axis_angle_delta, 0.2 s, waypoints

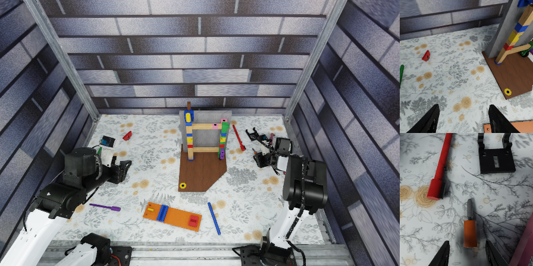R 434 -352 23, 63 22 -74, 31 -95 -2, 45. L 258 226 262, 79 -25 -57, -30 -95 0, 60. Camera -122 -53 875, 64 0 -77, 0 -100 0

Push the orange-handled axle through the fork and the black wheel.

right position: 1.0 -0.2 -0.6; rotation: -0.54 -0.43 -0.72 2.0; gripper: 4.6
left position: 0.0 0.0 0.0; rotation: -0.03 0.57 -0.82 0.4; gripper: 6.1
